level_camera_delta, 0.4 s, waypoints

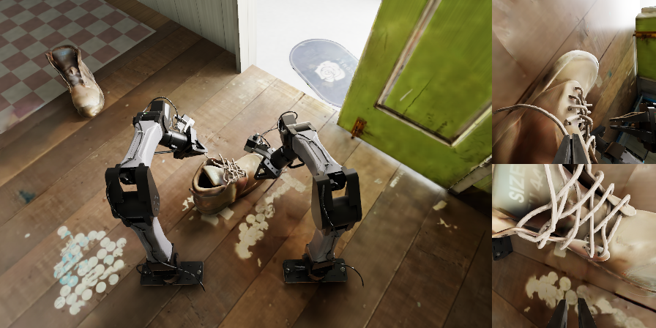R 18 854 457, -64 76 -12, 35 43 83, 13. L -165 827 540, 69 72 12, 71 -70 12, 3. Camera 1008, -2 86 51, 100 3 0

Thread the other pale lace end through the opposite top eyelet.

R500500500500499500499 L493507501495500500497
